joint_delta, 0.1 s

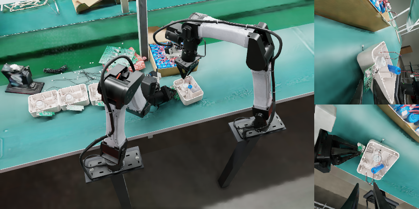R joints 41 111 100 -81 -6 10, 255 -56 139, -9 8 -99, 52 -84 -11, 23. L joints -42 106 26 52 22 -48, 253 -4 33, 36 -82 -44, -32 -55 77, 16. Camera -443 269 1004, 55 -16 -82, -27 -96 0

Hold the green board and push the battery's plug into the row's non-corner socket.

R500500500500500500499 L500480504485504502497
